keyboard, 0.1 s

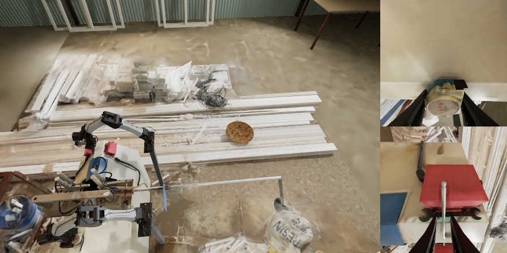R -817 1400 855, -14 99 0, -8 -1 100, 26. L -729 1406 185, 3 100 -2, -7 2 100, 59. Camera 1414, 0 79 61, 100 0 0

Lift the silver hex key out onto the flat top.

R> x12 L> x6
